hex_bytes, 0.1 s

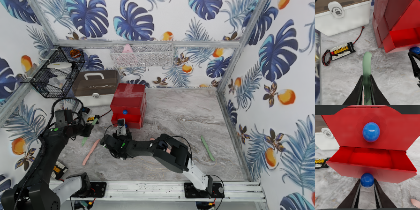R -194 757 430, -4 37 93, 100 0 4, 28. L -375 706 410, 17 77 61, 96 0 -26, 16. Camera 872, 0 78 63, 100 0 0

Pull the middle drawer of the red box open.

7DB7F57A7800800800FFF8127FB8067FF815807FFF
